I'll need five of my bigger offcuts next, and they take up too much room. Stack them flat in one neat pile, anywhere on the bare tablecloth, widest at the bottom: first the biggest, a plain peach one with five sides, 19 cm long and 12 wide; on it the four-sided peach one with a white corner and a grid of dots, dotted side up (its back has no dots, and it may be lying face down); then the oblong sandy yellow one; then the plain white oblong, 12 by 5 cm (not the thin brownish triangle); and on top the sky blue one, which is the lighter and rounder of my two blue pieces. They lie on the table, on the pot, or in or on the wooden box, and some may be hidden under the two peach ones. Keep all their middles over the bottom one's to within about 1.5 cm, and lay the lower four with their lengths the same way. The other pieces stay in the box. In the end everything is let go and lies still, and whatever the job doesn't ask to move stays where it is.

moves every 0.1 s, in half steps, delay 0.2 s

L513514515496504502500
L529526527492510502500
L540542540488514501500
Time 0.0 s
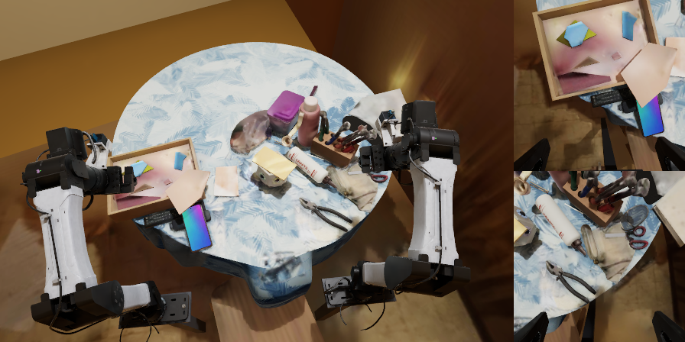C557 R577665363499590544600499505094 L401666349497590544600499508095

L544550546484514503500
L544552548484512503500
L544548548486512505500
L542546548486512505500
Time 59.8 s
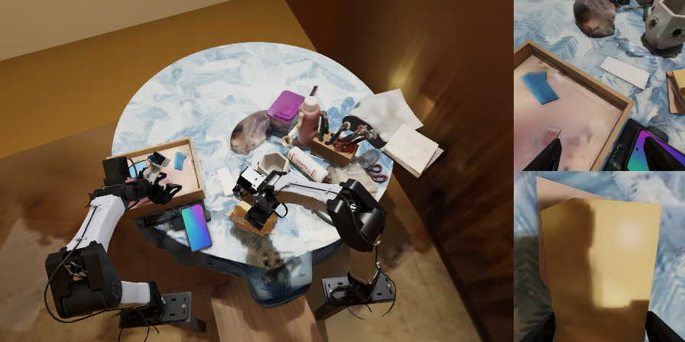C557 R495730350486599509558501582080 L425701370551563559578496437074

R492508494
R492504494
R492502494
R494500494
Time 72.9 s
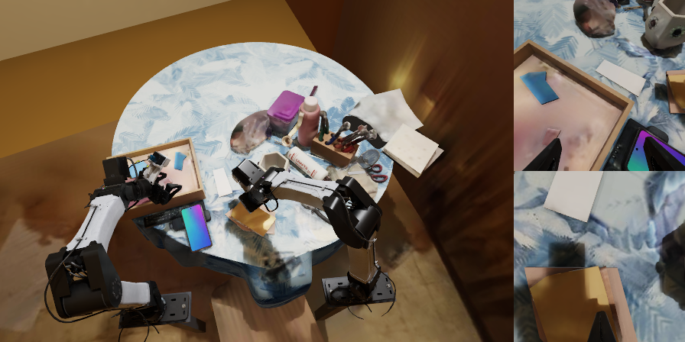C557 R489726361477594525575501566000 L425701370551563559578496437074

R493480474514474509500
R500486468514474507500
R493480476512478507500
R485482485512482507500
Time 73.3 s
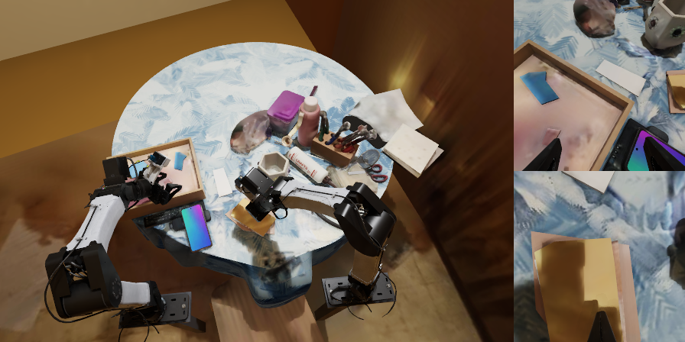C557 R493728355475594524567499574000 L425701370551563559578496437074

R480484493512484509500
R482488491510488506500
R484488491510488506500
R482486493510490508500
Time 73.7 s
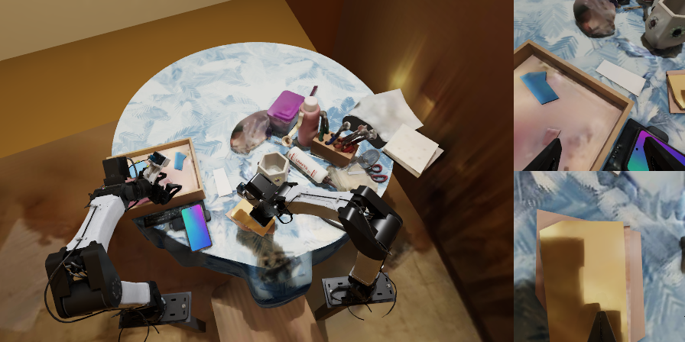C557 R494730352474594524562498578000 L425701370551563559578496437074

R482486495510490508500
R482486495510490508500
R478480499510492508500
R478478499508492506500
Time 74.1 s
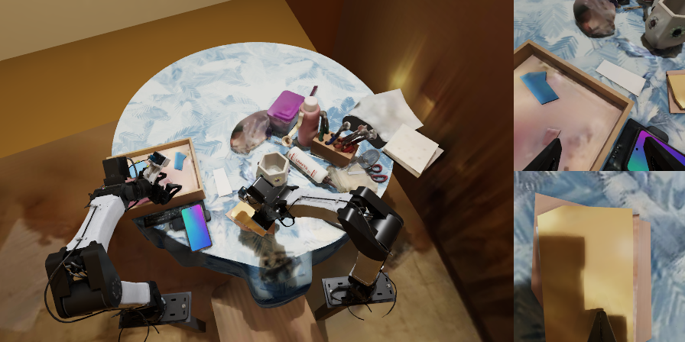C557 R495732351473593524560498580000 L425701370551563559578496437074

R480478499508494506500
R480478499506494506500
R480478499506494506500
R480478499506494504500
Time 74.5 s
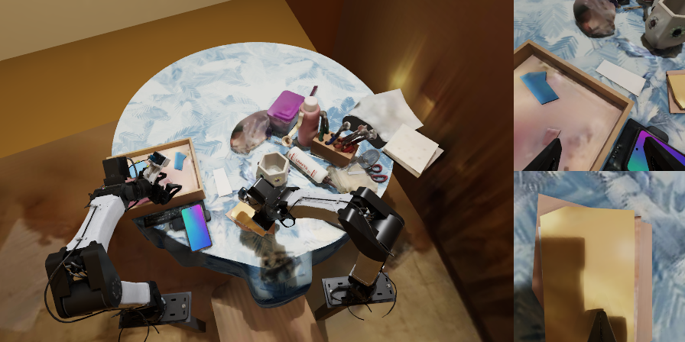C557 R494732351472593524560498580000 L425701370551563559578496437074

R482478499506496504500
R482478501506496504500
R482478501506496504500
R482478499506496504500
R482478501506496504500
R482478501506496504500
R482478499506496504500
R482478501506496504500
R482478501506496504500
R482478501506496504500
R482478501506496504500
R482478501506496504500
R482478501506496504500
R486478503506498504500
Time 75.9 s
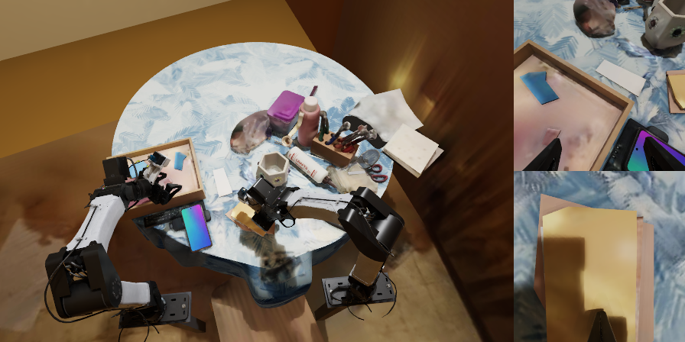C557 R494732350471593524559498581000 L425701370551563559578496437074

R490480507506500504500
R494484508506500504500
R494486508
R494488508
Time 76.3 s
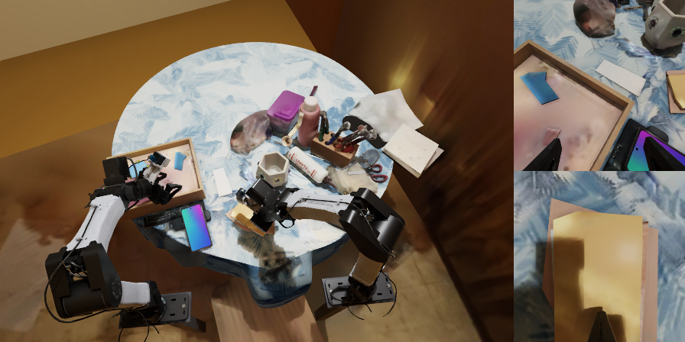C557 R493731350470592524558498581000 L425701370551563559578496437074

R494490508
R494490508
R494490508
R489470511
R483450517
R466440534504510502500
R458440544502520500500
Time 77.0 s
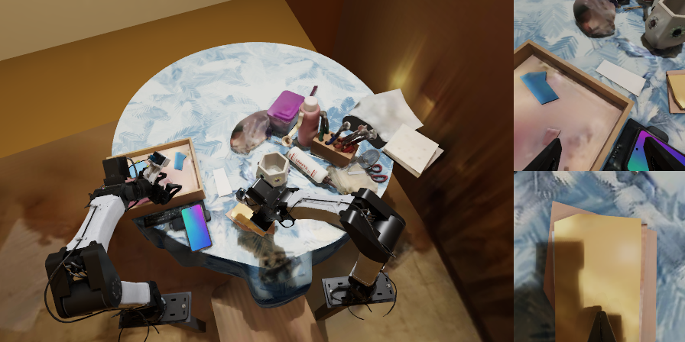C557 R492729351469592525558498582000 L425701370551563559578496437074

R455462550498530498500
R460494548492538492500
R468518546489542487540
R468522548491546490540
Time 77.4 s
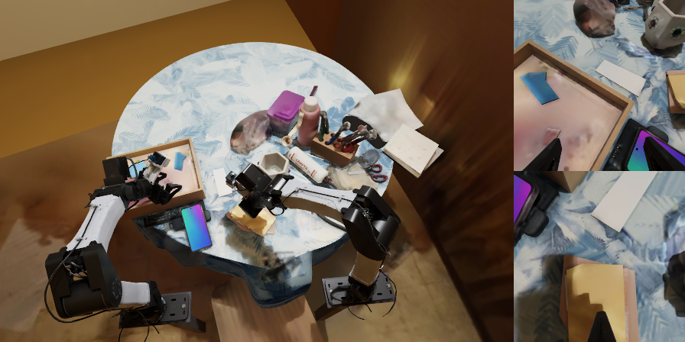C557 R481717359466589530565499576000 L425701370551563559578496437074

R465520552492546492540
R463520554494546492528
R461526554494546492521
R465532550492546492507
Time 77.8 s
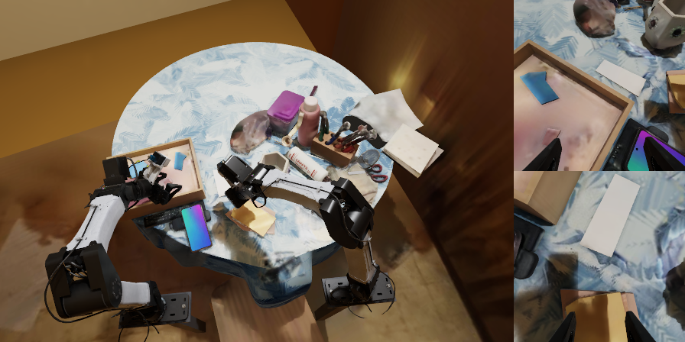C557 R474717367473591532576500565052 L425701370551563559578496437074

R484534531492536492500
R493538528495534490500
R495540524495530490500
R487538529496530492500
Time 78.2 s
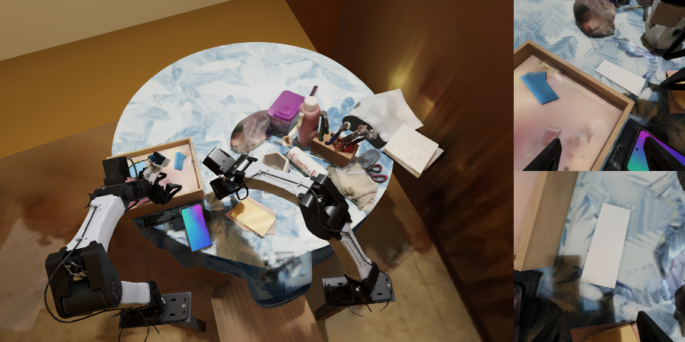C557 R466719375479591535587502549066 L425701370551563559578496437074

R493538522497524490500
R501540514497522490500
R503540512497520490500
R503540510498518490500
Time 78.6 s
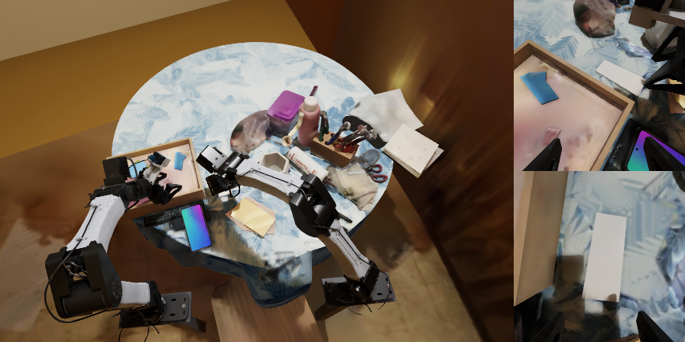C557 R462721379482592536592502540066 L425701370551563559578496437074

R501542512498518492500
R503542510498516490500
R503540510498516492500
R503538510498514492500
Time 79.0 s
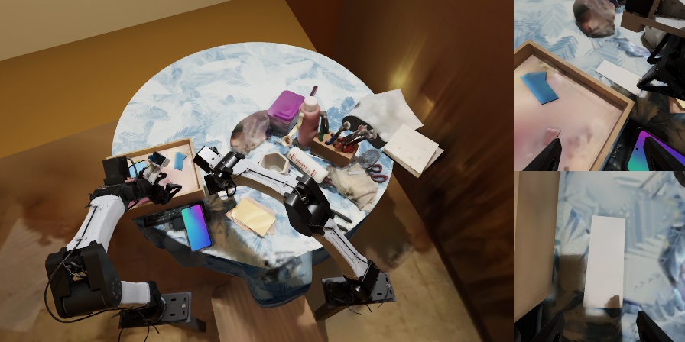C557 R461723380484592536594502535066 L425701370551563559578496437074

R508534506498512492500
R508530506500510492500
R510528504500508490500
R510526504500506490500
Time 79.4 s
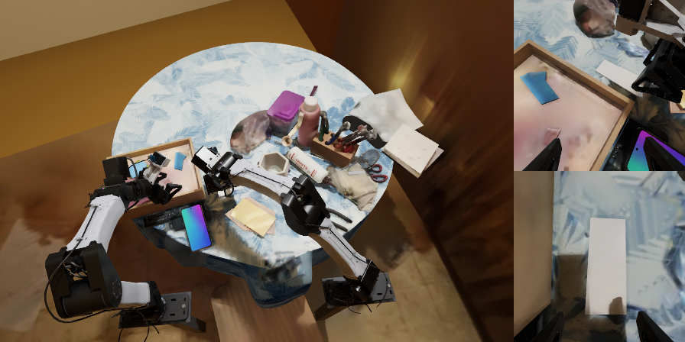C557 R460725381486592535595503531066 L425701370551563559578496437074

R508528502500506490500
R510530502500506490500
R510530502500506492500
R510530502500506492500
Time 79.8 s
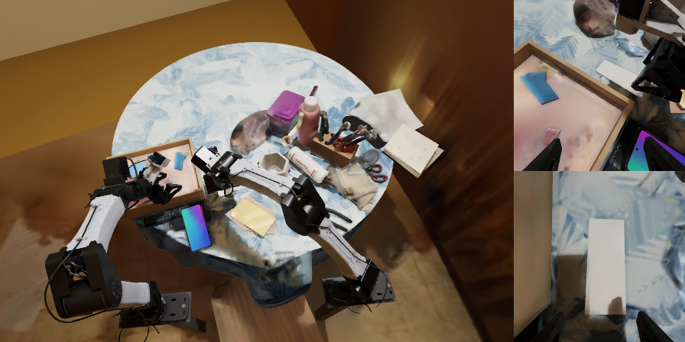C557 R460724381486592536595502530066 L425701370551563559578496437074

R510528504500506492500
R510530502500506492500
R510528504500504492500
R510530504500504492500
R510530504500504492500
R510530502500504492500
R510528504500504492500
R510530502500504492500
R510528502500504492500
R510530502500504492500
R510528504500504492500
R510530502500504492500
R510528504500504492500
R510528504500504492500
R510528504500504492500
R510530502500504492500
R510530504500504492500
R510528502500504492500
R508528502500504492500
R508528502500504492500
R508528502498504492500
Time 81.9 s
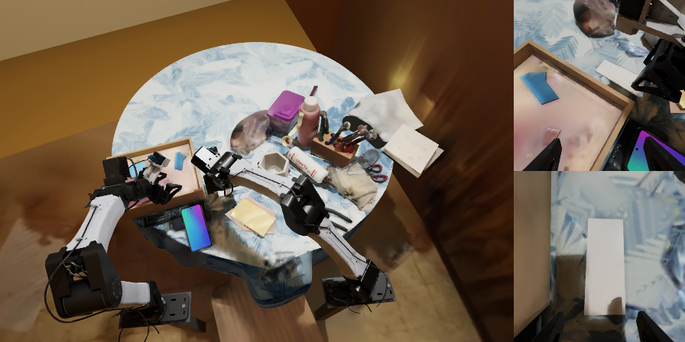C557 R460724381487592536595502530066 L425701370551563559578496437074

R508526502498504494500
R506522500500504494500
R506518502500504494500
R506518502500504494500
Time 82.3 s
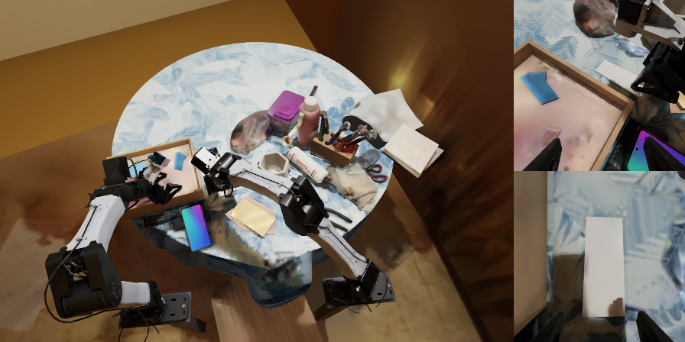C557 R461726381488593536595501530066 L425701370551563559578496437074

R506530504500504494500
R506542504498502492500
R506550504498502492500
R506546504498502492500
R506540506500502494500
R506536506500502494500
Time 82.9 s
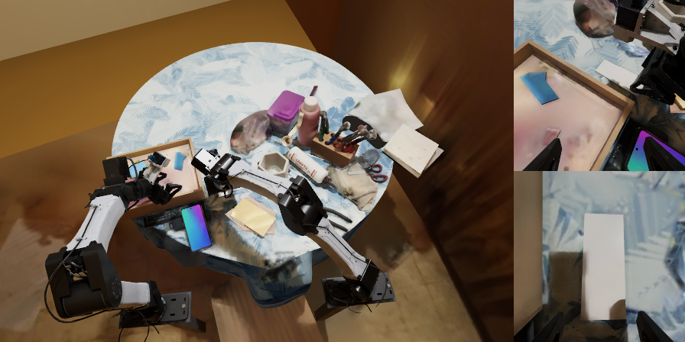C557 R461729381489593535595500530066 L425701370551563559578496437074

R506540506500502494500
R508546504500502494500
R510550502500502492500
R510548502500502492500
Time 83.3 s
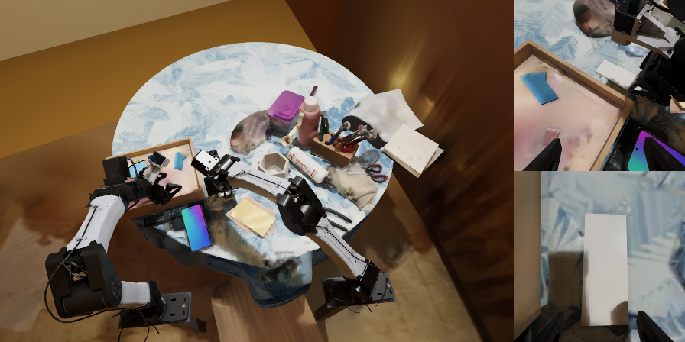C557 R460730382489593535595500530066 L425701370551563559578496437074

R508538504500502494500
R508532504500502494500
R510530502500502494500
R510530502500502494500
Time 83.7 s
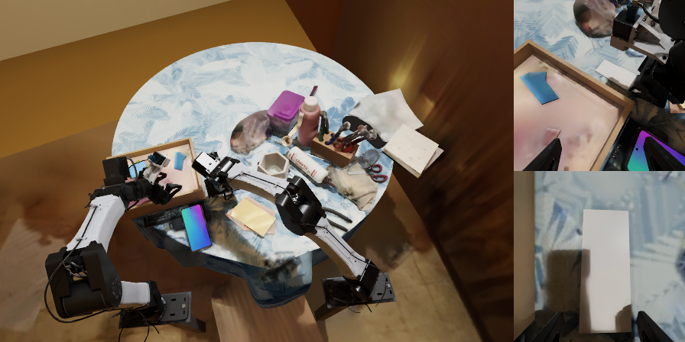C557 R460732382489593535595500530066 L425701370551563559578496437074

R510530502500502492500
R510526502500502494500
R510526502500502494500
R510526502500502494500
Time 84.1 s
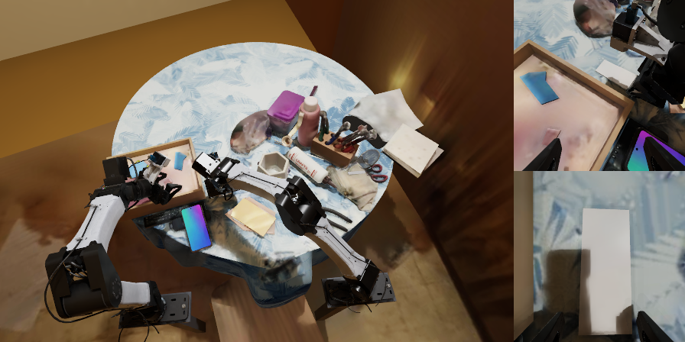C557 R460733382489593535595500530066 L425701370551563559578496437074

R510526502500502494500
R510524502500502494500
R510522502498502494500
R508520502500502494500
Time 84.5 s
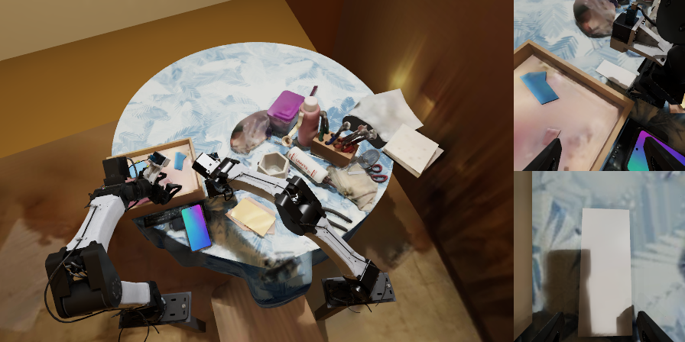C557 R460733382489593536595500530066 L425701370551563559578496437074

R508520502500502494500
R508518502500502494500
R508518502
R508518502
